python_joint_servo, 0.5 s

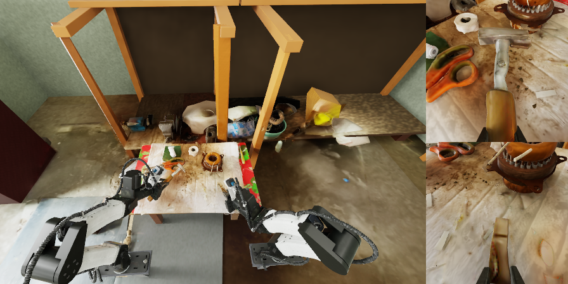R joints 41 71 10 30 8 6, 251 -127 53, 74 44 -51, 50 -86 -2, 18. L joints -13 75 25 13 26 19, 308 163 81, 60 -59 -54, -70 -71 0, 21. Camera -125 -39 870, 65 -4 -76, -6 -100 0
right.servo_j([0.711, 1.231, 0.167, 0.526, 0.145, 0.110])
right.gripper.move(0.018)
left.servo_j([-0.231, 1.308, 0.428, 0.233, 0.448, 0.324])
left.gripper.move(0.021)

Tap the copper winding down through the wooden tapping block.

right.servo_j([0.723, 1.333, 0.164, 0.554, 0.180, 0.134])
right.gripper.move(0.000)
left.servo_j([-0.215, 1.367, 0.407, 0.134, 0.420, 0.469])
left.gripper.move(0.000)
